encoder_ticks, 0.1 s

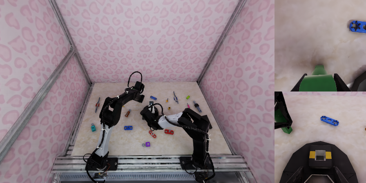R joints 51 113 56 10 45 35, 369 -37 51, 85 -7 -52, -6 -100 3, 46. L joints -28 129 102 -33 0 -1, 489 50 52, 43 -21 -88, -44 -90 1, 44. Camera -133 67 872, 66 0 -75, -1 -100 -1
2628,3330,2688,2161,2563,2445,46,1733,3514,3204,1668,2042,2032,44

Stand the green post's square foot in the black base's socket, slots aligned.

2628,3330,2688,2161,2563,2445,45,1732,3515,3205,1678,2033,2022,43
